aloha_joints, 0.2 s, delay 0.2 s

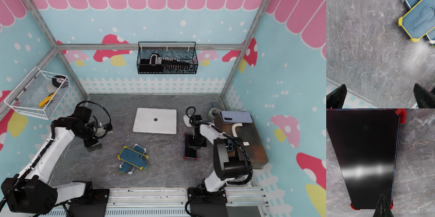R joints 6 93 54 -53 -1 13, 254 -275 46, -3 1 -100, -11 -99 -1, 0. L joints -4 72 66 -69 4 62, 249 276 177, 23 -9 -97, -89 -41 -17, 100. Camera -115 -71 896, 63 -1 -78, -1 -100 1
[-0.071, 1.258, 1.147, -1.212, 0.074, 1.079, 1.00, 0.111, 1.617, 0.945, -0.921, -0.017, 0.220, 0.00]

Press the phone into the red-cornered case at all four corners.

[-0.071, 1.258, 1.147, -1.212, 0.074, 1.079, 1.00, 0.161, 1.472, 0.773, -0.878, -0.008, 0.281, 0.00]
